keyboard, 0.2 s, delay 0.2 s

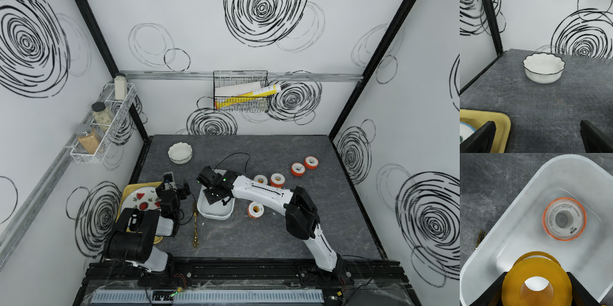R -56 797 433, -20 90 38, 88 -1 48, 57. L -249 790 488, -19 22 96, 98 -3 20, 90. Camera 894, 1 77 64, 100 -1 0

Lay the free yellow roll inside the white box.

R> x41
